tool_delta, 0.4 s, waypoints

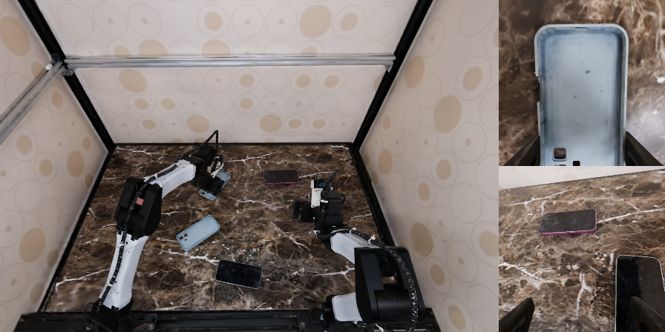R 213 809 501, -17 59 79, 98 16 9, 95. L -148 883 622, 15 95 29, 88 1 -47, 74. Camera 900, 1 77 64, 100 -1 0

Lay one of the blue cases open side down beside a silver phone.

R500500500 L510500467500501501482
